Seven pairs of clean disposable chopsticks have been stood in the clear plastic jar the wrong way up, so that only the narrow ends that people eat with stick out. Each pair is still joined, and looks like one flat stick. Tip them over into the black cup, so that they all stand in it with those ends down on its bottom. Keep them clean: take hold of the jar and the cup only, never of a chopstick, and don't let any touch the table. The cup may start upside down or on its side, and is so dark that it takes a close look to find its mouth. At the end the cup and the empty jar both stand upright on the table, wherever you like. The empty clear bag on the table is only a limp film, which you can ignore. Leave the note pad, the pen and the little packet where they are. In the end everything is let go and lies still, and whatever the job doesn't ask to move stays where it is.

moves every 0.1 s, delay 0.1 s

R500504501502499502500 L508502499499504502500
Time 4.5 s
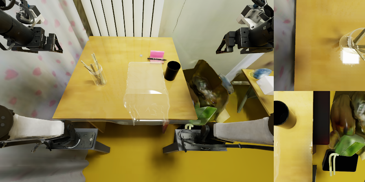C557 R593569340500589546600500499092 L414569341499589545600501500092

R499509502504497503500 L516504499498508503500
R497519506509493507500 L533509496496518507500
R495524508513489511500 L545513493495526511500
R491531508515485514500 L554517488494533515500
R486535510518481516500 L555519485494536519500
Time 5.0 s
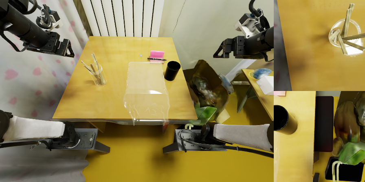C557 R595577342494584554600506502092 L428573341504592539597506477092

R482537510520479516500 L550520482495537522500
R479535510521477516500 L544521483496537524500
R478533509522476515500 L535524485496535528500
R478531509523476514500 L531527488497535530500
R477531509524476513500 L524528491498533533500
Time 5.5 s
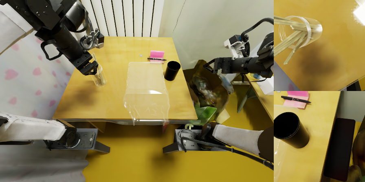C557 R593595347469565570595518526092 L452582333497595530567524429092

R477532509523476512500 L519527494499532534500
R476534507522476512500 L513526499500531536500
R476533506522476512500 L510525503501530538500
R475533504521476511500 L505524508502529539500
R475533503520476510500 L503522511502528540500
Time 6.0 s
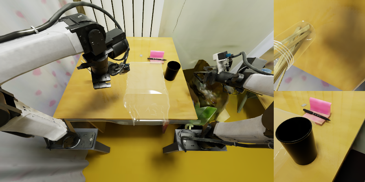C557 R588611355444536575582512555092 L463596330470590532514537408092

R476529501518478509500 L499520516502527541500
R476526499515480509500 L498518519502527542500
R477517496509484508500 L496516522502526543500
R480512493502487508500 L497514524501526543500
R486504494500491506500 L498512525500525541500
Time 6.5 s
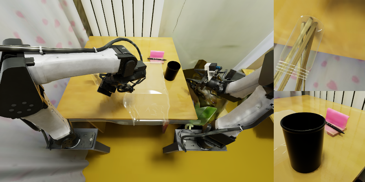C557 R583623358428516568569499573092 L463607334440567545464527411092

R490500495501494504500 L499510525499525540500
R493499497501495503500 L500505521499521534500
R493500496499496503500 L501502518499518528500
R493502496498496503500 L503498513501512518500
R494501497499496503500 L503496508502508511500
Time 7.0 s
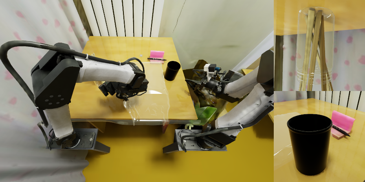C557 R581623357425513565566500575092 L462613340430542558436501423092

R495500498500497502500 L503496505502505506500
R497500499 L502497503501504504500
L502498502501503503500
L502499502501503503500
L502499502
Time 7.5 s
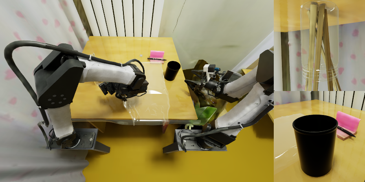C557 R580623357423512563563502577092 L462612341431537562433498426092

hold
hold
hold
hold
hold
